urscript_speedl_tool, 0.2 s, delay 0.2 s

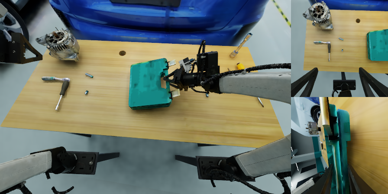R 100 479 307, -78 54 32, 55 83 -8, 35. L -349 238 237, 3 88 47, 100 -1 -4, 94. Camera 548, -1 91 42, 100 1 0

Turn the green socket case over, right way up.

speedl(in_tool([0.000, -0.152, 0.037, -0.66, 0.08, -0.33]), a=5) # right
rq_move(161) # right
speedl(in_tool([0.000, 0.000, 0.000, 0.00, 0.00, 0.00]), a=5) # left
rq_move(0) # left
